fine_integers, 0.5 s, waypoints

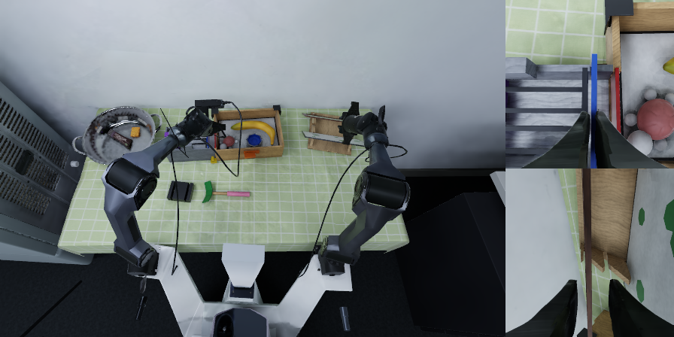R 445 -372 168, 64 5 -77, -77 14 -63, 21. L 433 122 139, 50 5 -86, 6 -100 -1, 4. Camera -142 -29 938, 46 -2 -89, 0 -100 2
44517,-37248,16832,-16788,18963,-5588,2053,43323,12170,13852,-30025,-917,-8069,360

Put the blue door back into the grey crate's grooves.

44519,-37242,16839,-16762,18965,-5570,2040,43698,12189,11975,-30303,-994,-7586,0
